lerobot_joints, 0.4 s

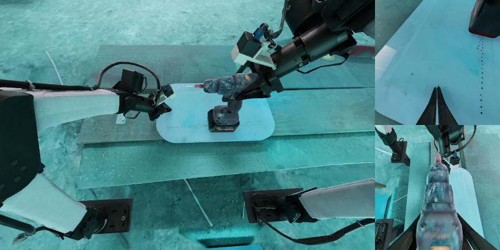R joints 12 101 104 -83 -39 -72, 318 -132 412, 1 66 -75, 100 -2 -1, 54. L joints -17 114 65 -9 38 43, 391 78 198, 21 -71 -67, -95 -30 2, 0. Camera 87 23 685, 42 -4 -91, -5 -100 2
{"right_j1.pos": 12.2, "right_j2.pos": 101.1, "right_j3.pos": 104.4, "right_j4.pos": -82.7, "right_j5.pos": -39.3, "right_j6.pos": -72.3, "right_grip.pos": 59, "left_j1.pos": -17.4, "left_j2.pos": 114.0, "left_j3.pos": 64.9, "left_j4.pos": -9.5, "left_j5.pos": 38.1, "left_j6.pos": 43.5, "left_grip.pos": 0}

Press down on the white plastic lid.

{"right_j1.pos": 12.3, "right_j2.pos": 102.7, "right_j3.pos": 102.5, "right_j4.pos": -82.3, "right_j5.pos": -36.0, "right_j6.pos": -72.5, "right_grip.pos": 14, "left_j1.pos": -17.9, "left_j2.pos": 116.6, "left_j3.pos": 64.1, "left_j4.pos": -10.0, "left_j5.pos": 35.3, "left_j6.pos": 43.4, "left_grip.pos": 0}
